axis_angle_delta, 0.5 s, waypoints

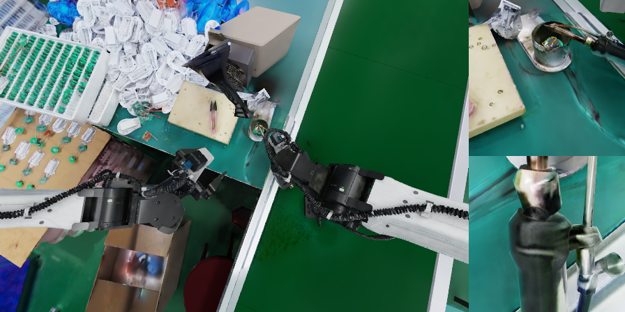R 128 -128 25, 36 23 -90, 54 -84 1, 32. L 108 70 104, 62 -62 -48, -71 -71 0, 84. Camera 51 0 552, 17 3 -99, 5 -100 -2

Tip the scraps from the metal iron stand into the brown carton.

right position: 1.7 -1.0 7.8; rotation: 0.09 -0.06 -0.99 3.3; gripper: 0.0
left position: 0.3 -1.0 -0.2; rotation: -0.39 -0.22 0.89 2.6; gripper: 8.3
